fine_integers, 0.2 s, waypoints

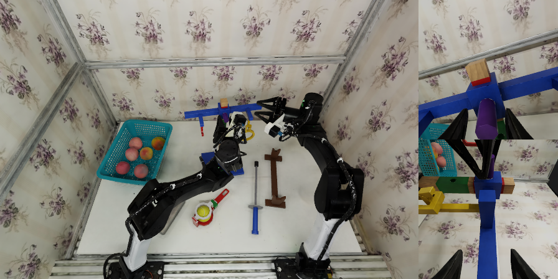R 495 -169 348, 35 94 0, -1 0 100, 53. L 445 -34 345, 98 10 16, 15 -95 -29, 43. Camera -113 27 923, 63 0 -78, -2 -100 -1
49539,-16880,34795,3548,20256,20227,5345,44469,-3384,34462,-18508,1760,-21446,4285

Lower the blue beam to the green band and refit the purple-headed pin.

50434,-15798,34845,3839,20106,20221,5356,44467,-3518,34742,-18630,1576,-21656,4163
